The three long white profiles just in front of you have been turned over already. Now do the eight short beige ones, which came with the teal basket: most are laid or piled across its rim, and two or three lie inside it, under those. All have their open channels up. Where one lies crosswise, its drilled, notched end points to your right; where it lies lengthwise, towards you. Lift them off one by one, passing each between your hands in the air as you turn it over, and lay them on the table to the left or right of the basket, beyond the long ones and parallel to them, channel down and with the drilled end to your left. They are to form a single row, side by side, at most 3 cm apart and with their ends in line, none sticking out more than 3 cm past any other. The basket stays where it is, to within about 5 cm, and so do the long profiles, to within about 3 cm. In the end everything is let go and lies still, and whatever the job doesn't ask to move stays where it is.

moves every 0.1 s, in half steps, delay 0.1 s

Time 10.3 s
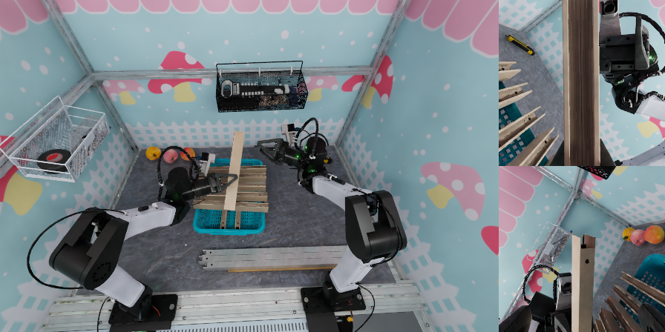C549 R506624381406493535512586550086 L488640359593496537516415451020

R478470499499488512500 L506428506513496475490
R482472499500490510500 L504430504515498477490
R484474501500492510500 L504432504515498479490
R480476503500490510500 L506434504513498479490
R480478503500490510500 L506434504513498479490
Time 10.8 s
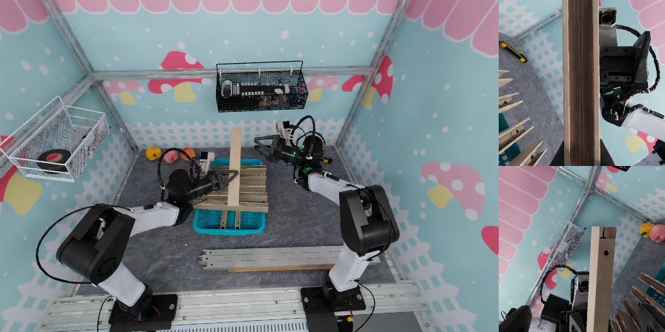C549 R503620381405488529503587549086 L489638360591490541510411456020

R480478503500490508500 L506432504513498479490
R486482501502492506500 L504432502517498483490
R490484502502496504500 L502434500521500485490
R494490502 L502434498523500487490
R494492504 L502436498525502489490
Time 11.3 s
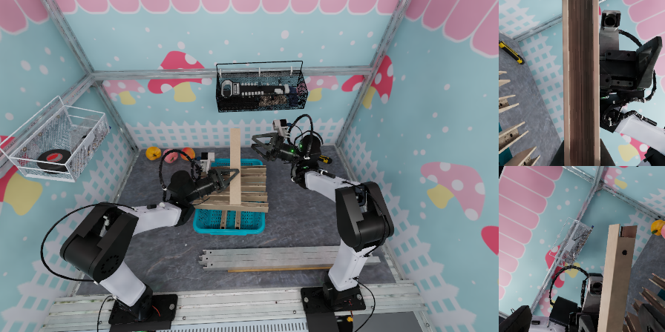C549 R501618381404485525499588548086 L490638361589488544507409460020

R494492504 L502438496525502489490
R494492504 L502440496522502491490
R496494504 L502450496518502493490
R498498504 L502470496512502497490
L502486496506502498490
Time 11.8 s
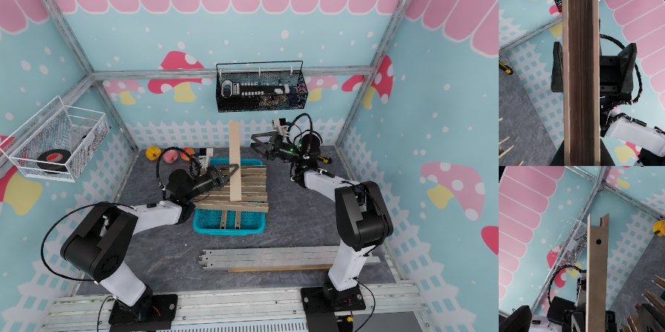C549 R500617381404484525498587549086 L490631362588480542503412452020

L502496496
hold
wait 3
R486500501
R472502501
R450504502
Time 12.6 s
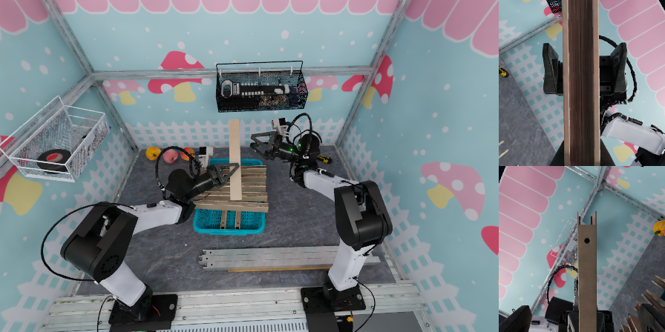C549 R499617381404484524497587549086 L490630361588479542502413451020

R436508503
R438510507
R444510509498506498500
R469510513498508498500
R489510514498508496500
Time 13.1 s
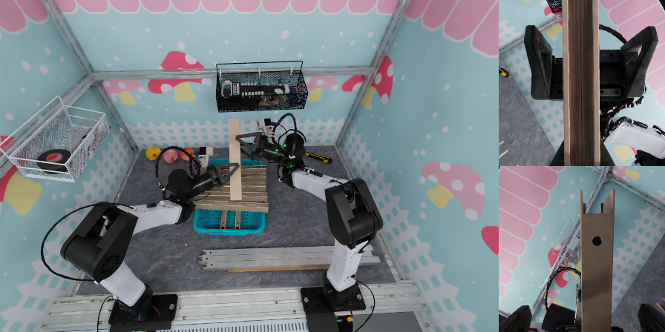C549 R486617379404483521496587549086 L490630361589479542503413451020

R501510512500508496500
R503508512500506498500
R506504510500504498460
R504504508500504498460
R504504506500502498460
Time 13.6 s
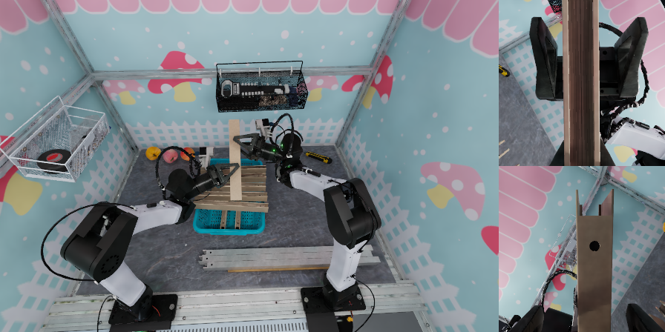C549 R486618380404484523497587549046 L490630361589479542503413451020

R502504504500502498460
R502502502500502500463
R500500498500500500482
R500500500500500500482
R500500500500500500482
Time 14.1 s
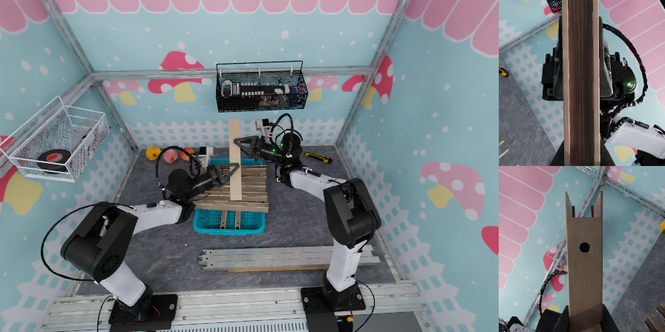C549 R486618381404485524498587548019 L490630361589479541503413450020

L498500500498500500526
L498502500498500500526
L500502500498500500521
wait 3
R514500495 L486506493
R528502491 L475508487
R551514480506498494490 L465516480504502508500
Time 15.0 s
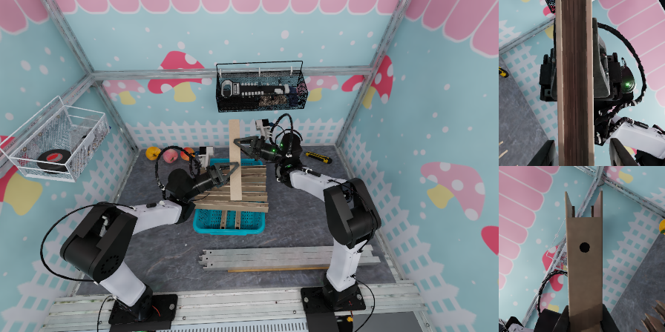C549 R486619381404485524499588548019 L490629360589479541502414450044

R572522469510496490490 L457526480507504514500
R568512467513496489490 L463522484509504514500
R570508459521492485490 L471514485517506519500
R565510447527488479490 L481522483517508525500
R563516437527484475490 L485538485515510531500
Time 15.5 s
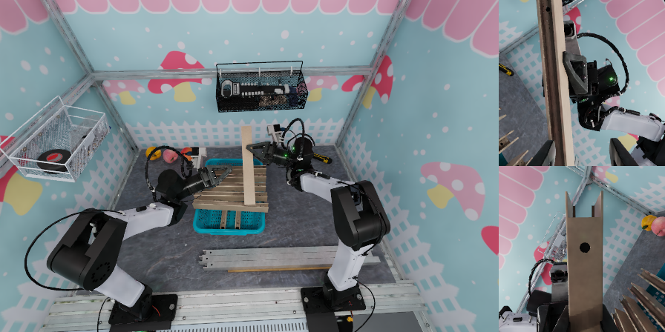C549 R499626379403492524506586551019 L483629358591483537507418443044

R567526435527484471490 L482544489514510535500
R567534435525482469490 L482544489514512537500
R559540437521482471490 L482538491514512535500
R559548433519482469490 L482536491516512535500
R559556429520480467490 L482538489516514537500
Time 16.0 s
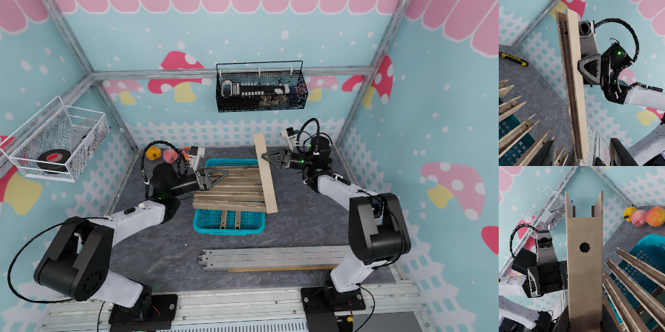C549 R512631373402506521518574565019 L480633356595497531519427434044

R553550430515480471490 L482540489512512535500
R555542429517478471490 L480542489512514537500
R554540420519474471490 L479546487512516539500
R546534422515476477490 L481544487508514534500
R548546418509474474490 L479546483508516536500
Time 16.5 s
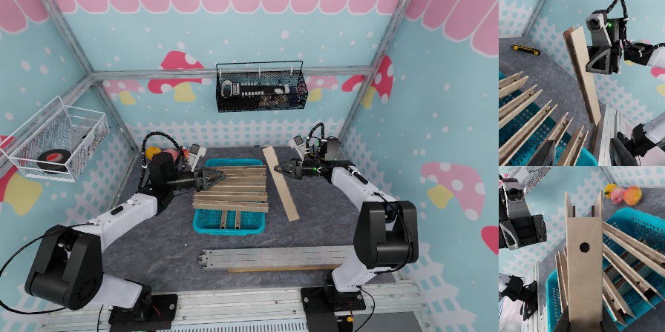C549 R524639367405525517529558576019 L477635356596513525528441424044

R550560416505476472490 L477550477508518540500
R540548426503480476490 L479542479506518534500
R540546422505480476490 L477548479504520536500
R540544422507478472490 L473560477502520540500
R533532435505482480490 L477560483498516534500
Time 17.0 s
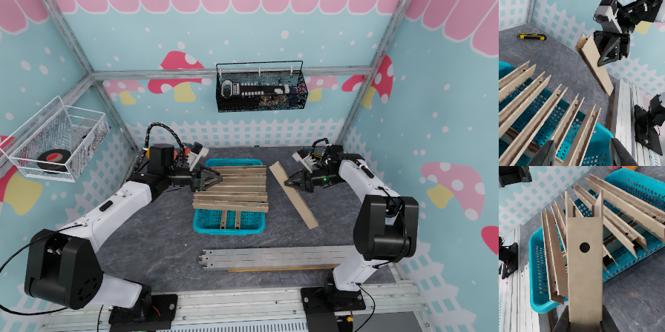C549 R534651358411544510531543585019 L474636354593530518531457415044

R535538432503480476490 L473564481498518538500
R534544425503478474490 L471566479500520542500
R525534433499484480490 L475558485498516534500
R525536427501482478490 L471558481498518536500
R528534423505480474490 L467562478498520540500
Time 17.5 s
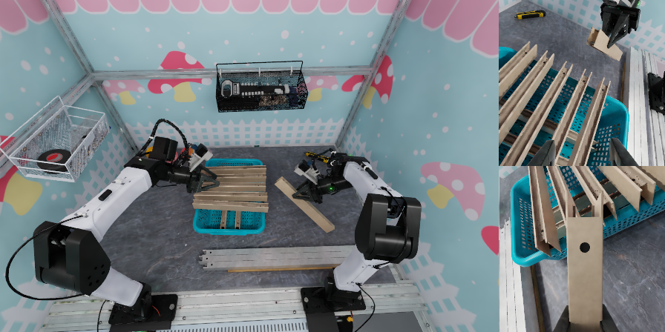C549 R541660351420560505529531591019 L471640352587547512529470409044

R530542415507478468490 L465560480502524546500
R530546413508476464490 L463560478502526548500
R526550417510474464490 L463562472502530550500
R524552421510472464490 L465562470502532550500
R520554423510470464490 L463562468500532550500
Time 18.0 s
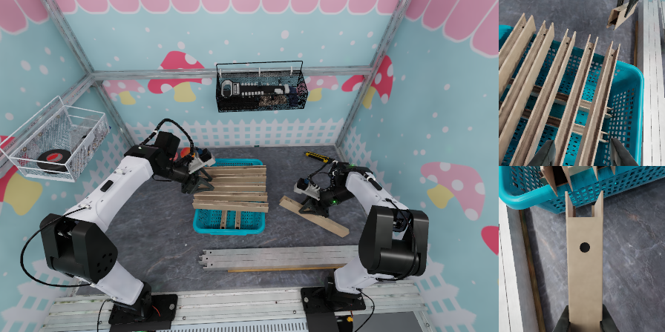C549 R548671340437578502522515596019 L466644352573568508522487403044

R515552427510470464490 L467558468500532548500
R509534442507476474490 L471550473494524538500
R506530448505480478490 L473546475494522534500
R502526454503482482490 L475544477493520530500
R498528448501484484490 L479542479493520528500
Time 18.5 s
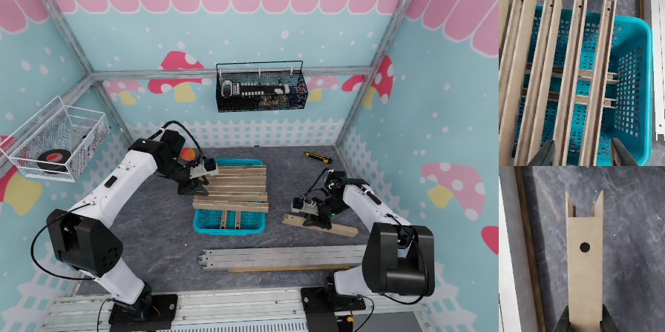C549 R551679332454589501509503600019 L462647349557582504509499400044

R498524450501486486490 L481540481491518526500
R498514460498490492490 L485536481489512520500
R498512464496492496490 L487534481489510516500
R496510464496492496490 L489532481487510513500
R494514458494492496490 L489532483487510515500
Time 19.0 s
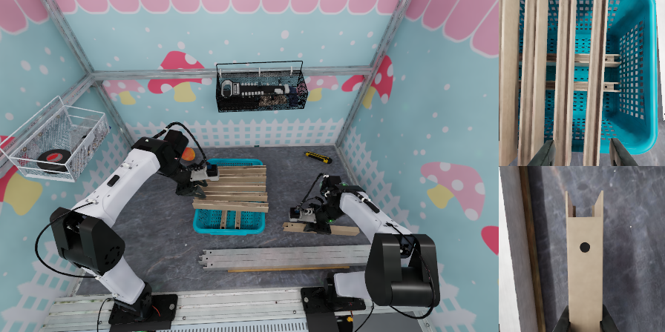C549 R552683330462593502502499600019 L460649349549587503501503400044

R492512456494490496490 L489530481487510515500
R494512458494490496490 L489530483489510516500
R494512460494492496490 L489530481487510513500
R494508462494494500490 L491528484488506509500
R494504466494498502490 L493526484486504507500
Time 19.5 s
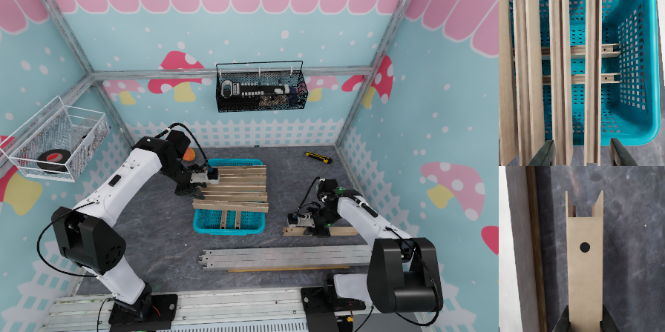C549 R551685327467594502497497600019 L459650348544590503495505400044

R494500468492498504490 L495526484484502505500
R494500468492500504490 L497526484484502505500
R494500468490500504490 L497526484484502505500
R492500468490500504490 L497522488486500505500
R491500470490500504490 L498514490490500504500
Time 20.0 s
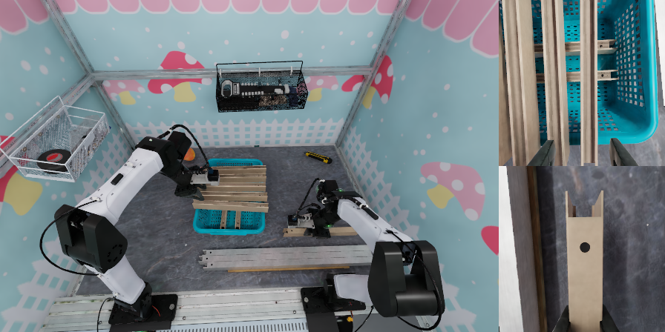C549 R551685326467595503496496600019 L459653347542591498494501400044

R493500474490500504490 L498506494
R495500482492500504490
R496500492496500504490
R496500496
hold
